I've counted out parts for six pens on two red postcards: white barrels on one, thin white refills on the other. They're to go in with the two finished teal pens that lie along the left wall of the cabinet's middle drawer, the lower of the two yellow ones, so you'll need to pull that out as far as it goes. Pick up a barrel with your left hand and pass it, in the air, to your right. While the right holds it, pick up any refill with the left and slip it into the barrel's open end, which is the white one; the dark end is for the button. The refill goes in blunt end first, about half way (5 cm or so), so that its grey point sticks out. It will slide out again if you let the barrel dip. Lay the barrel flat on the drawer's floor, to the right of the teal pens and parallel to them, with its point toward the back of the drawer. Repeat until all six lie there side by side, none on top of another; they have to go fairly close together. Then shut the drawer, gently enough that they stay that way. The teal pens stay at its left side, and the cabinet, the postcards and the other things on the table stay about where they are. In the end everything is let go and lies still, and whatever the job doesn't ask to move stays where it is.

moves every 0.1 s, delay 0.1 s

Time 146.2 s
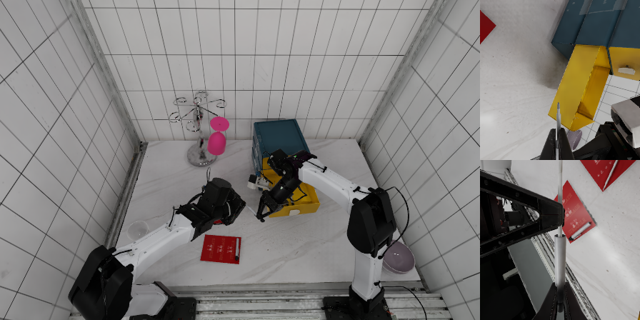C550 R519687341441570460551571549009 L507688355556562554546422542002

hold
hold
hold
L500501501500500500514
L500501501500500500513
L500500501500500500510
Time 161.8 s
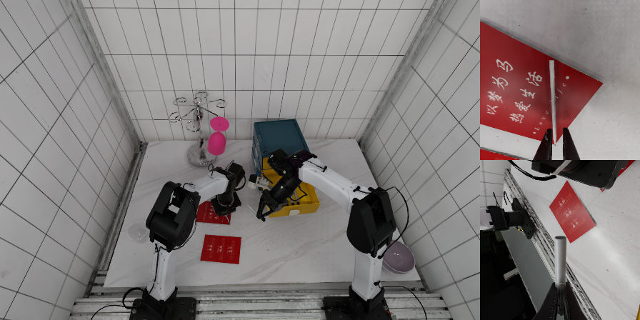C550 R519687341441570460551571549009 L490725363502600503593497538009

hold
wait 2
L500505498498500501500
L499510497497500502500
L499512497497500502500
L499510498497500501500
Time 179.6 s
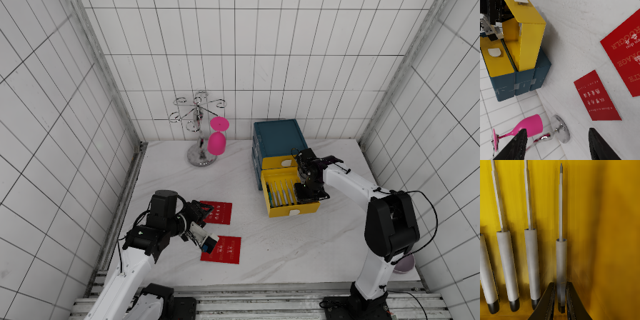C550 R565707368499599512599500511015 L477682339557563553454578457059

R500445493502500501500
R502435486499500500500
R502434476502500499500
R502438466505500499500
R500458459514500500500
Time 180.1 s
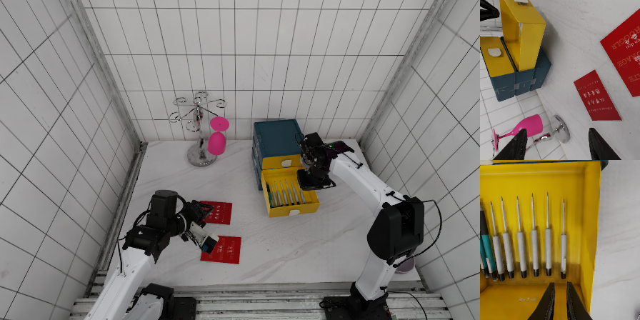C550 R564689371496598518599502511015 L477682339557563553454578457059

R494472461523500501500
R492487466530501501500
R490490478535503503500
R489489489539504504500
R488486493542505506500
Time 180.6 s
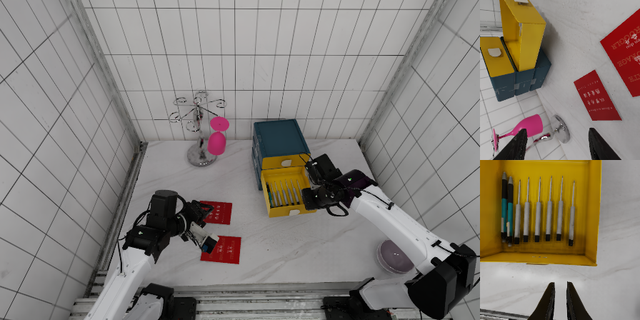C550 R561681351493590542599499517015 L477682339557563553454578457059

R488486494543506507500
R489485494544507508500
R491496494543508509500
R492505494543508510500
R497520500533509510500
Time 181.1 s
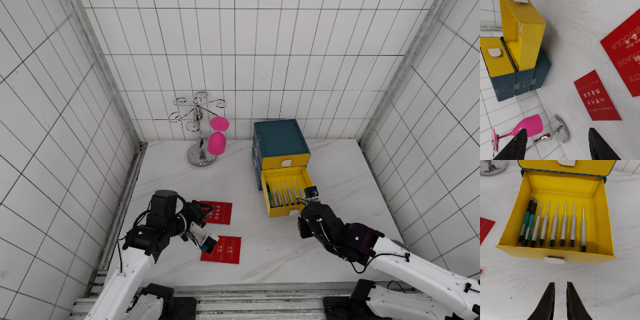C550 R555686342487563576598494521015 L477682339557563553454578457059

R500527506524509510500
R500519511517509512500
R499515510513507511500
R498500509511506511500
R498491507509505510500
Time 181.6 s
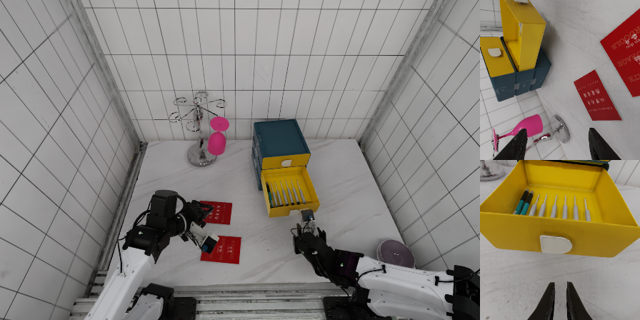C550 R555702341489548587598492517015 L477682339557563553454578457059

R499487505508504509500
R502491503506504506500
R503494501504504504500
R505496500503504503500
R504497500503503503500
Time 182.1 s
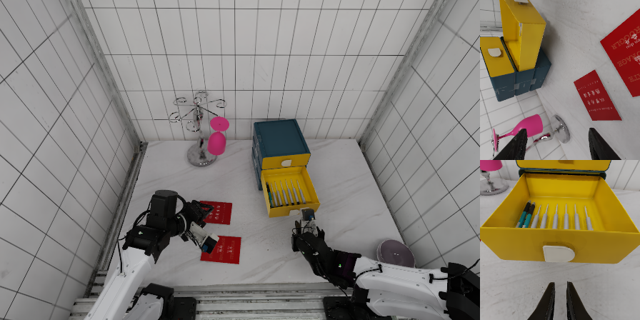C550 R554700343488543589599497515015 L477682339557563553454578457059

R503498499502502502500
R500498499
R499497500
hold
hold
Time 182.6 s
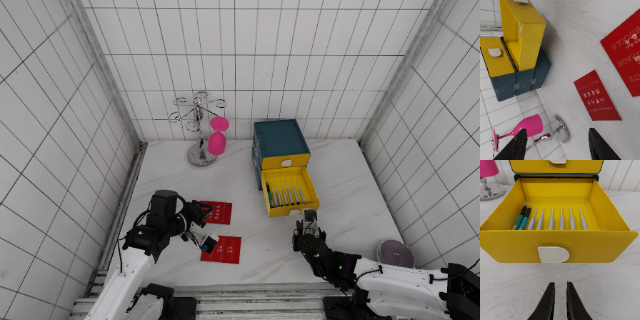C550 R555699342490541591599498512015 L477682339557563553454578457059

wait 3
R497501506
R495502513
R492503519
R489503523500497500500
R487497522501496502500
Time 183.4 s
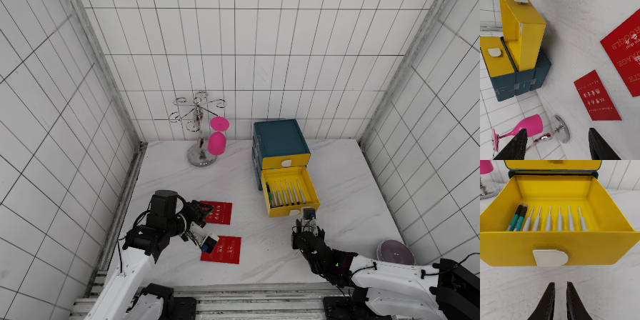C550 R556702345492542590599497510015 L477682339557563553454578457059

R486494521501495502500
R486493520501495502500
R487494521501496501500
R488497526500496501500
R489496530500496501500
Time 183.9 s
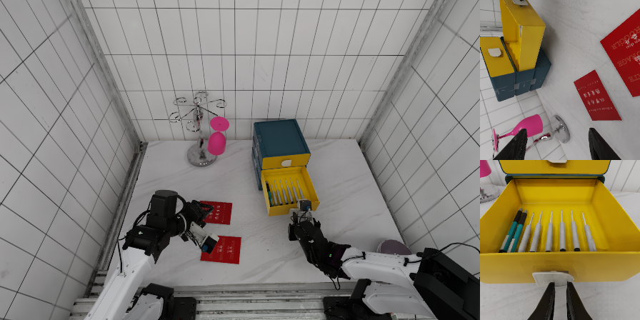C550 R554702353491542590599498511015 L477682339557563553454578457059

R489496534501496501500
R488495534501496501500
R487495535501495501500
R487495535501495501500
R487495535501495501500
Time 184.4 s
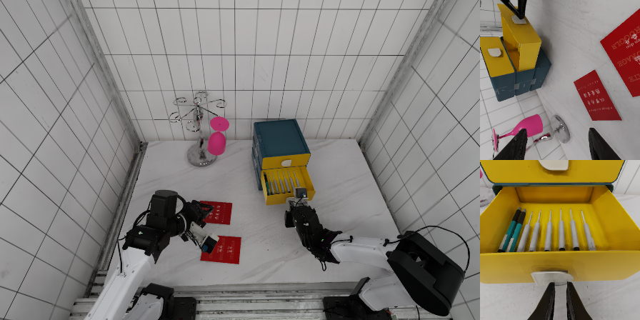C550 R552702365492543590600499510015 L477682339557563553454578457059

R488496535501495501500
R488496535501496500500
R489497535501496500500
R489497535501496500500
R490498534501496500500
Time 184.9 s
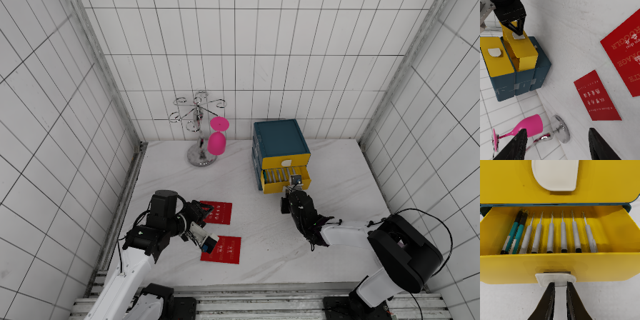C550 R550701377491543590599499510015 L477682339557563553454578457059

R492498525501496500500
R493499522501496500500
R493499519501496500500
R494500518501496500500
R494500516501496500500
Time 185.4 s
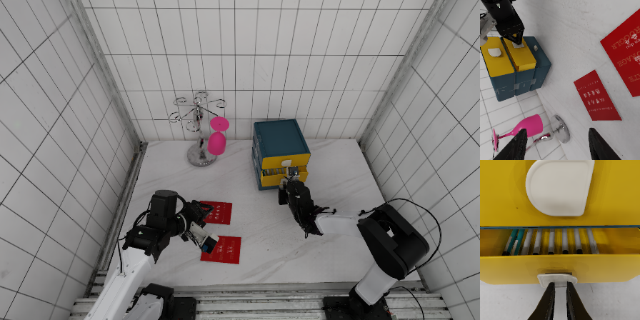C550 R548701386491542590599499511015 L477682339557563553454578457059

R494500515501497500500
R495500512500497500500
R495500513500497500500
R496501513500497500500
R497503512
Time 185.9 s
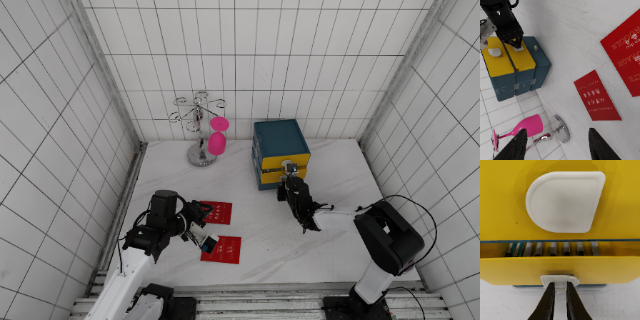C550 R547700389490541591599500511015 L477682339557563553454578457059

R497504511
R497504512499497499500
R497504511
R497504509
R497505506499497499500
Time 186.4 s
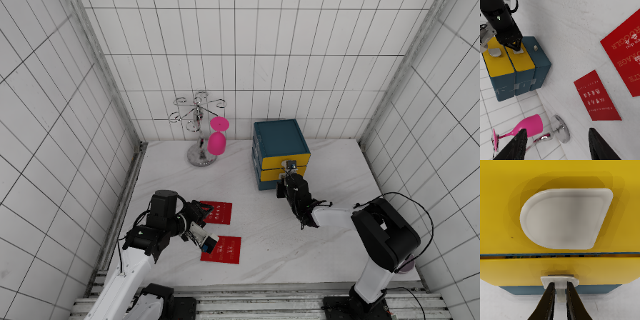C550 R547700392490541591599500511015 L477682339557563553454578457059

R497505505
R498505505
R498505505
R498504504
R498503502
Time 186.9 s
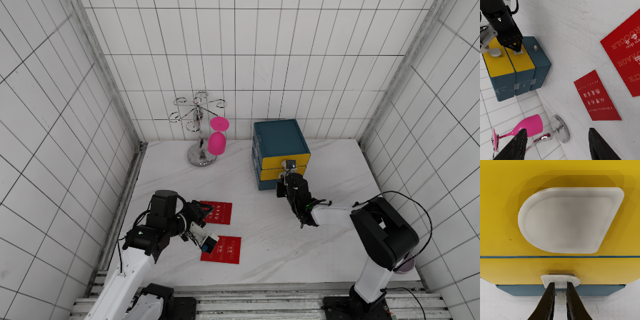C550 R547700393489542590599499513015 L477682339557563553454578457059

hold
hold
hold
R501497492501500500540
R502495482501500500540
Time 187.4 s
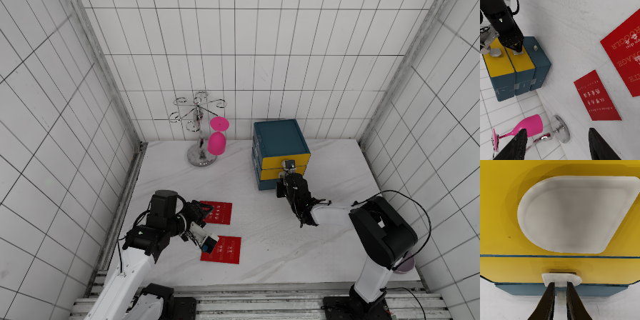C550 R546701393488542590599499514024 L477682339557563553454578457059

R504493472501501500527
R506489467501501500506
R504484469
R504487473
R506495477500503500500
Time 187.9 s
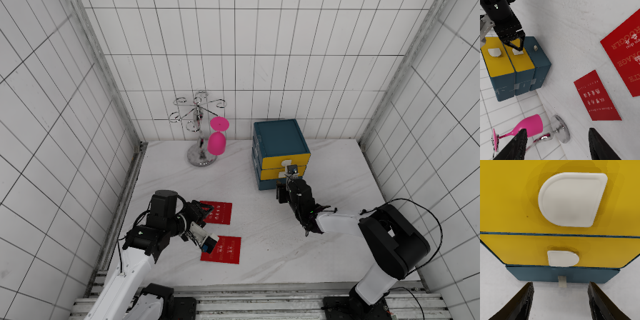C550 R547699386486542590599499516059 L477682339557563553454578457059

R507499479499503500500
R507500481499503500500
R507498482499503501500
R506497482499503501500
R505497482499503501500
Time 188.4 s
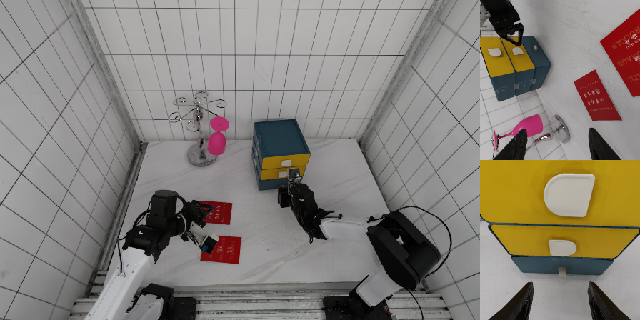C550 R548698381486541590599498516059 L477682339557563553454578457059

R505498482499503500500
R505500485499503500500
R506501488499503500500
R506502490499503500500
R506502491
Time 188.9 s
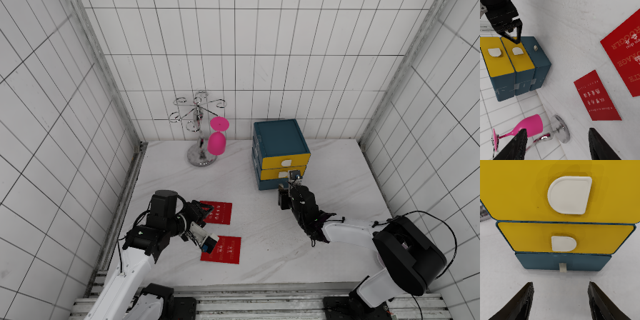C550 R548697378487541590599498515059 L477682339557563553454578457059

R505501491
R505501491
R504500493
R503499496
R502500498
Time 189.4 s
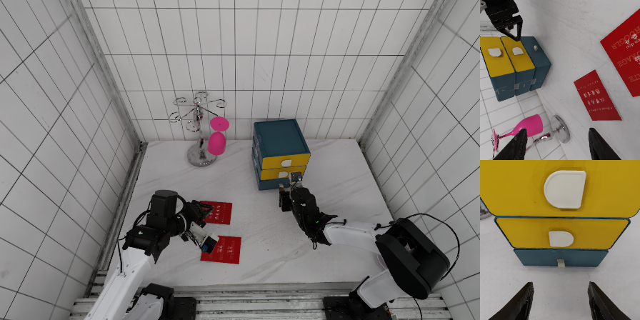C550 R549697376488542590599499514059 L477682339557563553454578457059

hold
hold
hold
hold
hold
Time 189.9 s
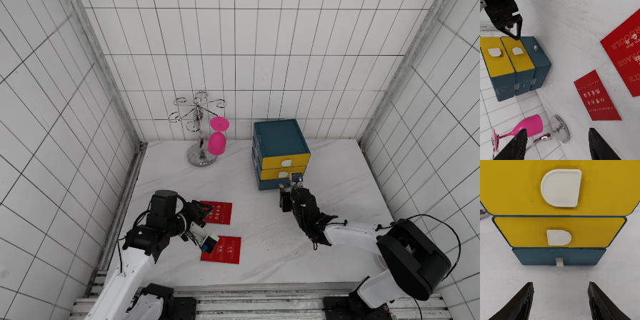C550 R550697376489542590599499513059 L477682339557563553454578457059

hold
hold
hold
hold
hold
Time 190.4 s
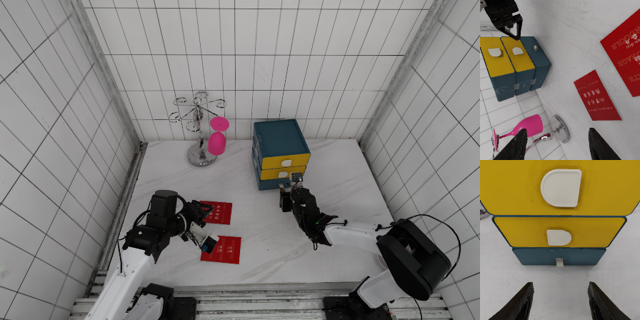C550 R550697376489542590599499513059 L477682339557563553454578457059

hold
hold
hold
hold
hold
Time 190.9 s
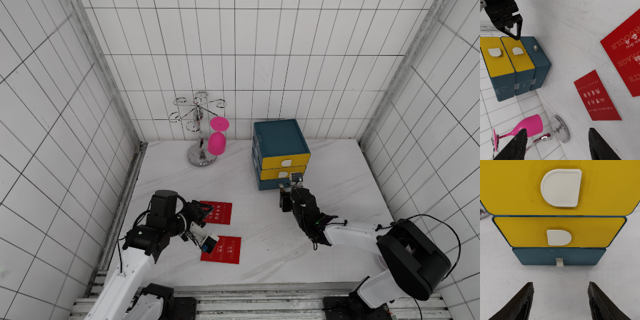C550 R550697376489542590599499513059 L477682339557563553454578457059

done
